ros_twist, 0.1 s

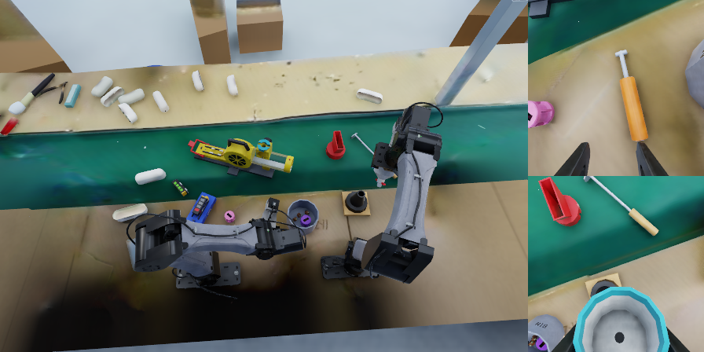R 236 -321 233, 35 -14 -93, -35 -94 1, 56. L 126 53 62, 59 3 -81, -27 -93 -23, 40. Camera -193 49 982, 48 -1 -88, -6 -100 -2

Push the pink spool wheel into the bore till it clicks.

right_twist: {linear: {x: 0.000, y: 0.000, z: 0.000}, angular: {x: 0.00, y: 0.00, z: 0.00}}
right_gripper: {position: 0.014}
left_twist: {linear: {x: 0.075, y: 0.088, z: 0.037}, angular: {x: 0.42, y: 0.85, z: -0.51}}
left_gripper: {position: 0.044}
